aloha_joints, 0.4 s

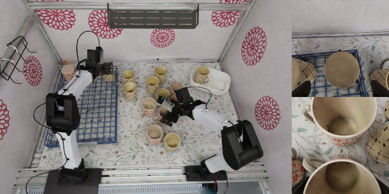R joints 21 88 49 -25 -22 -34, 296 -124 77, 26 50 -83, 87 -49 -2, 92. L joints -8 121 98 -22 -3 -6, 572 224 156, 73 -6 -68, -6 -100 3, 91. Camera -104 0 913, 52 -2 -85, -3 -100 1
[-0.143, 2.103, 1.718, -0.384, -0.045, -0.096, 0.99, 0.369, 1.540, 0.861, -0.433, -0.377, -0.593, 1.00]

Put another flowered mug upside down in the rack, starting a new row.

[-0.134, 1.923, 1.495, -0.358, 0.131, -0.252, 1.00, 0.378, 1.513, 0.951, -0.542, -0.370, -0.582, 0.42]
